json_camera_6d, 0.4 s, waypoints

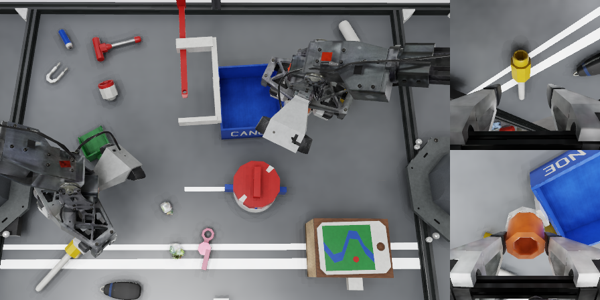R 144 -91 770, 8 13 99, -90 -41 13, 42. L -263 150 736, -24 56 79, 74 63 -22, 52. Camera 821, -1 -29 -96
{"right": {"position": [0.144, -0.091, 0.770], "rotation": [-0.426, 0.901, -0.083, -0.901, -0.415, 0.127], "gripper": 0.042}, "left": {"position": [-0.263, 0.150, 0.736], "rotation": [0.622, -0.539, 0.568, 0.744, 0.633, -0.215], "gripper": 0.052}}

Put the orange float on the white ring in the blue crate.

{"right": {"position": [0.145, -0.092, 0.770], "rotation": [-0.433, 0.897, -0.090, -0.898, -0.420, 0.134], "gripper": 0.056}, "left": {"position": [-0.257, 0.141, 0.743], "rotation": [0.564, -0.447, 0.694, 0.745, 0.638, -0.194], "gripper": 0.052}}
